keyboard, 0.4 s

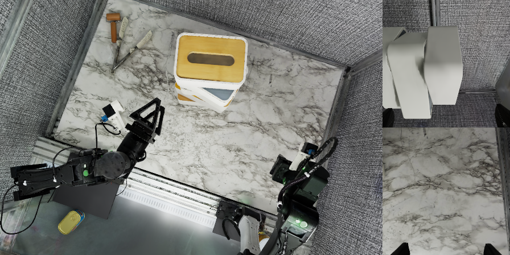R 313 882 -15, 21 83 52, 93 0 -37, 65. L -82 704 126, 53 1 85, 0 -100 2, 93. Camera 1199, 0 99 10, 100 0 0

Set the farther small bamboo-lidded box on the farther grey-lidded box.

esc
